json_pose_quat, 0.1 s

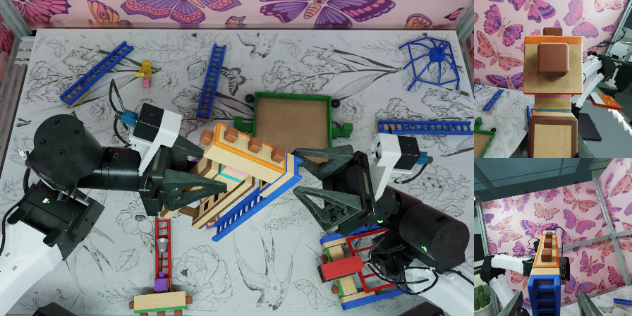R 197 -81 375, 17 86 48, 97 -5 -24, 54. L 197 27 367, -8 -100 2, -97 8 23, 31. Camera 3 2 866, 40 0 -92, 0 -100 0
{"right": {"position": [0.197, -0.081, 0.375], "rotation": [0.635, -0.436, -0.267, -0.579], "gripper": 0.054}, "left": {"position": [0.197, 0.027, 0.367], "rotation": [0.577, 0.530, -0.456, 0.422], "gripper": 0.031}}

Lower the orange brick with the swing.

{"right": {"gripper": 0.055}, "left": {"position": [0.201, 0.025, 0.369], "rotation": [0.575, 0.533, -0.453, 0.424], "gripper": 0.000}}
